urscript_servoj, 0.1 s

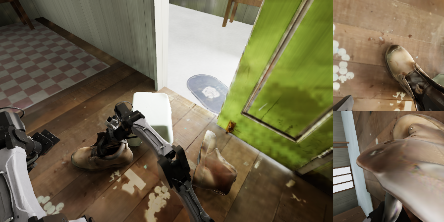R joints 41 134 131 -61 -51 26, 318 216 203, -29 78 -56, 29 -48 -83, 14. L joints 36 78 96 -81 1 -26, 239 401 297, 36 25 -90, 84 -51 19, 92. Camera -47 -63 859, 67 -1 -75, 0 -100 1
servoj([0.7086, 2.3310, 2.2860, -1.0590, -0.8904, 0.4532]) # right
rq_move(217) # right
servoj([0.6215, 1.3640, 1.6673, -1.4069, 0.0170, -0.4503]) # left
rq_move(0) # left

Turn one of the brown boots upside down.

servoj([0.7289, 2.3572, 2.2936, -0.9208, -1.0340, 0.3713]) # right
rq_move(255) # right
